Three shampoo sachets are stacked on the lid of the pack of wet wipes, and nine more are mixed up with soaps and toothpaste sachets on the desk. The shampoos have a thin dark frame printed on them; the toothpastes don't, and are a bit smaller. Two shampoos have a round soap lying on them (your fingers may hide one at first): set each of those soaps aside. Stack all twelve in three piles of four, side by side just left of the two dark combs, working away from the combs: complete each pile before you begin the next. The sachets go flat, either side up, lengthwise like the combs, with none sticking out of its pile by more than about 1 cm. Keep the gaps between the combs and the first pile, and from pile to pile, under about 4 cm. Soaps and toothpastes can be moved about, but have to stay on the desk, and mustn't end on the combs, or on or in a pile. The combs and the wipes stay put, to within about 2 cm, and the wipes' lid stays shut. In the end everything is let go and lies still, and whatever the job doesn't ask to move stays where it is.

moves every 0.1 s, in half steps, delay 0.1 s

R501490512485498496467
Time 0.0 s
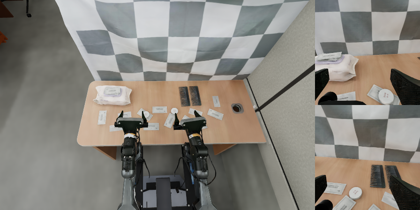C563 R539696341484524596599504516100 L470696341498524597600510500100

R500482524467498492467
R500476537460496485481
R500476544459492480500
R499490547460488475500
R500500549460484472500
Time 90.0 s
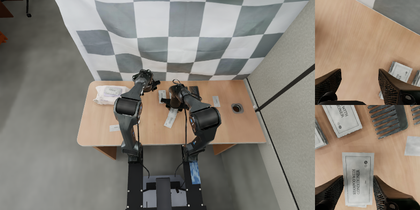C563 R525723358500600502595500469046 L485716386499598519589493545060

R437494540498478504490 L428466495495464493500
R444492535498480504490 L438468495494468495500
R441492535498480501490 L432468494494466495500
R442492536498480501490 L428470495495462496500
R448492530498482501490 L439474494497468495500
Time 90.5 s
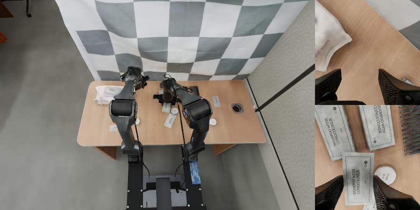C563 R516724366500600501598500480046 L472712386497599516578492562060

R450494530500482503490 L435474495497466495500
R450494530500482503490 L428472495497464495500
R456494524498484501490 L439474494497468495500
R456496524498484501490 L434482493495466496500
R455498523497484502490 L428490492495464496500
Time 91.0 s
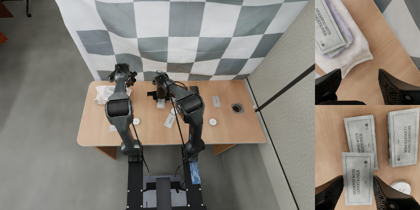C563 R508725373500600501600500491046 L457707387496599515562491578060

R462498520498486504490 L442496495495470496500
R466496514500488503490 L439498494495470496500
R471496511500490503490 L442500495495470496500
R471496511500490503490 L445500495495472496500
R476494507500492503490 L462500495495478496500
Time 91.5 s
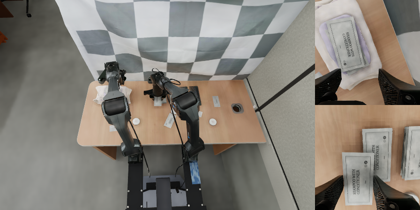C563 R502727377500600501600500500046 L443706387494599513542491590060

R480492502498494501490 L469500495495482496500
R483490500 L474500494496484498500
R484490499 L477500495496486498500
R484490499500496503490 L479498495496488498500
R487490499 L482498496496488498500
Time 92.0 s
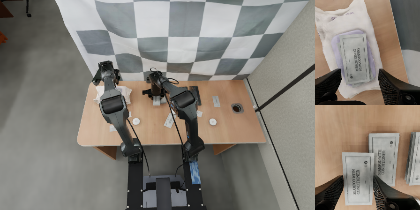C563 R501727378500600500600500501046 L437706387493599512534491594060

R487490499 L482498496496490498500
R486490500 L484500494496490498500
R486490500 L484500494496490498500
R486490500 L488500494496492498500
R487488499 L494500495496494498500
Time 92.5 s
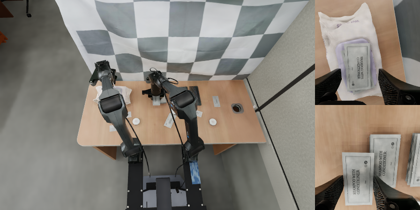C563 R500728379500600500600500502046 L432706387493599511528491596060

R487488499 L499500496
R488488497 L502500496
R488488497 L502498496
R490490497 L504498495
R493492497 L502500496
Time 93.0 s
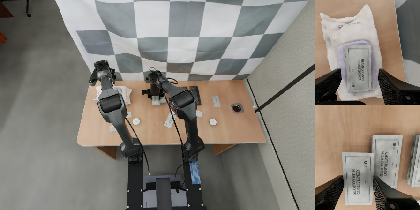C563 R499727379500600500600500503046 L432706387493599510527492596060

R497494500
R500496500
hold
hold
R488508514500498500490 L500508500497500500500
R477516523 L500516500
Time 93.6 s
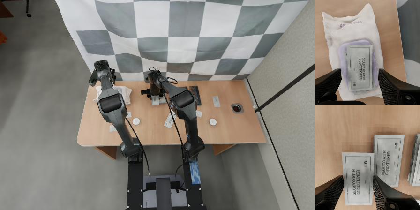C563 R499726379499600500600501503046 L432706387494599509526493596060

R473524527 L502518499494500499500
R475528520 L502518499494500499500
R480526517 L500516497494500499500
R485522513 L502512499
R491516509 L502508499497500500500
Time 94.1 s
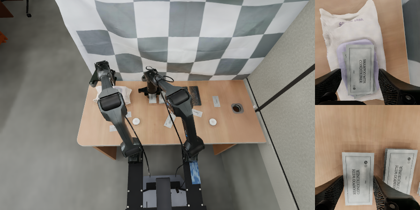C563 R494729384499600501600501505046 L432710387495600506525495597060

R495518503 L500510500
R498522501 L500512500496500498500
R498526501 L500514500
R497528502 L500516500496500498500
R497524500 L500512500
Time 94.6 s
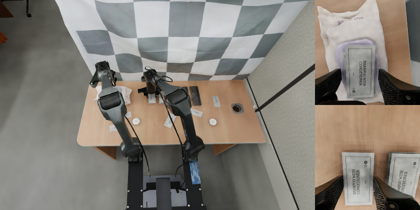C563 R493732384500600499600500505046 L432712387496600504525497597060

R497518502 L499508498
R497512502
R497512502
R498512504
R498512504
R498510501
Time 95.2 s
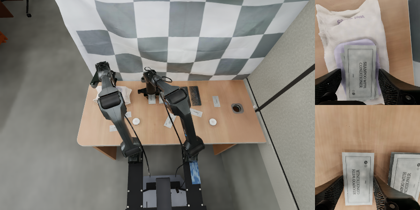C563 R493733384500600499600500505046 L432713386496600503525498597060

R498504501
hold
hold
hold
R502502499499498498516 L502500499498500501479
